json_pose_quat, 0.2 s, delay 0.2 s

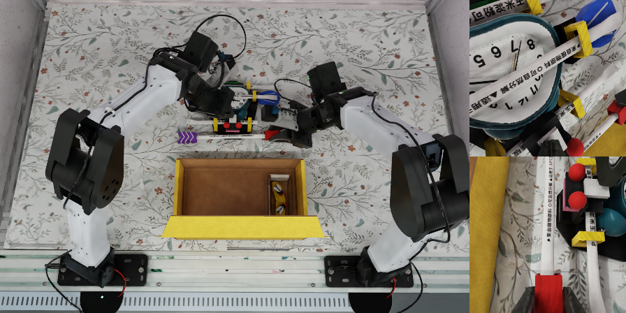R 319 -90 56, -1 67 -74, 100 1 0, 26. L 370 19 71, 0 -54 -84, -39 -78 50, 0. Camera -6 11 867, 31 -1 -95, 1 -100 1
{"right": {"position": [0.319, -0.090, 0.056], "rotation": [0.254, -0.655, -0.665, -0.252], "gripper": 0.026}, "left": {"position": [0.370, 0.019, 0.071], "rotation": [0.276, 0.941, -0.189, 0.057], "gripper": 0.000}}

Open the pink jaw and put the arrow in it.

{"right": {"rotation": [0.253, -0.656, -0.665, -0.253], "gripper": 0.018}, "left": {"position": [0.360, 0.020, 0.060], "rotation": [0.268, 0.943, -0.191, 0.040]}}
